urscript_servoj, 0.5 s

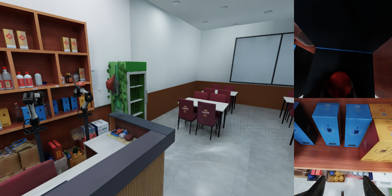R joints -2 43 55 -49 -3 -2, 249 -311 271, 80 3 -59, 3 -100 0, 62. L joints -33 81 68 -37 -28 -28, 358 171 221, 74 8 -67, 10 -100 -1, 31. Camera -2008 660 786, 61 -76 -24, -78 -62 0
servoj([-0.0409, 0.7573, 0.9661, -0.8483, -0.0566, -0.0434]) # right
rq_move(87) # right
servoj([-0.5782, 1.4109, 1.1939, -0.6414, -0.4828, -0.4906]) # left
rq_move(172) # left

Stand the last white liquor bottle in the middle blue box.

rq_move(86) # right
servoj([-0.5554, 1.4303, 1.1708, -0.5997, -0.4440, -0.4812]) # left
rq_move(255) # left
